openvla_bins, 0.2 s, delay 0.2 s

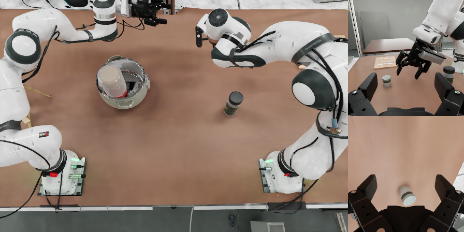R 211 -365 1190, 15 -3 99, -8 -100 -2, 88. L -22 -469 1083, 98 21 -8, -22 90 -36, 88. Camera 1148, 0 -39 -92

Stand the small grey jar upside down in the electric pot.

146 122 136 120 128 144 255 133 129 127 128 127 128 255
